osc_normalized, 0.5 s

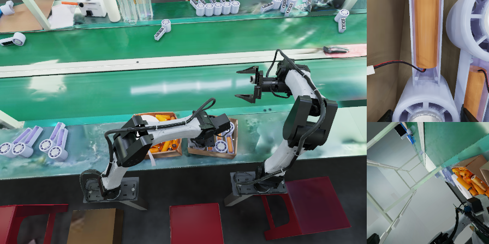R 357 -231 238, 25 94 -23, -61 -3 -79, 91. L 183 -68 57, 17 0 -99, 0 -100 0, 66. Camera -151 3 899, 46 0 -89, -4 -100 -2

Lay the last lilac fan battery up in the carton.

[0.000, 0.000, 0.000, 0.000, 0.000, 0.000, -0.99, 0.010, -0.024, 0.155, -0.010, 0.001, -0.009, -0.41]
